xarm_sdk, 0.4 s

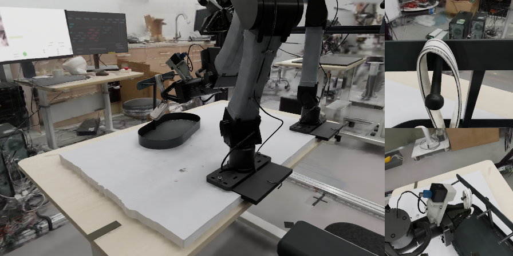R 306 8 335, 4 93 -37, 95 -14 -26, 33. L 324 186 141, 90 34 -26, 36 -93 1, 11. Camera -306 743 327, 64 -69 -34, -74 -68 0
right.set_servo_cartesian([305.5, 7.8, 335.3, -144.7, -63.0, 49.2])
right.set_gripper_position(307)
left.set_servo_cartesian([323.6, 186.2, 140.8, 178.6, -74.7, 22.2])
left.set_gripper_position(97)

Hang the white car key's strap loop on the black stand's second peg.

right.set_servo_cartesian([305.7, 7.8, 335.1, -144.7, -63.1, 49.2])
right.set_gripper_position(314)
left.set_servo_cartesian([322.5, 186.0, 129.9, 182.4, -74.2, 18.2])
left.set_gripper_position(0)
